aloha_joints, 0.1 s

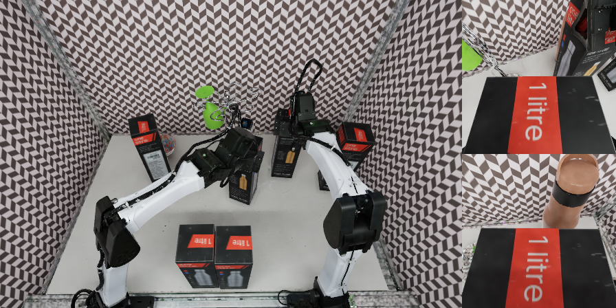R joints 8 106 104 -39 11 10, 523 -258 275, 76 -9 -65, -12 -99 0, 93. L joints -51 114 112 -36 -22 -16, 405 -84 279, 75 -33 -58, -40 -92 0, 94. Camera -102 -38 888, 63 0 -78, -1 -100 -1
[-0.891, 1.990, 1.959, -0.623, -0.389, -0.271, 0.99, 0.147, 1.858, 1.823, -0.675, 0.200, 0.177, 0.99]

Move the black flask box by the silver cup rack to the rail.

[-0.893, 1.996, 1.965, -0.631, -0.392, -0.274, 0.97, 0.147, 1.858, 1.823, -0.675, 0.200, 0.177, 0.97]
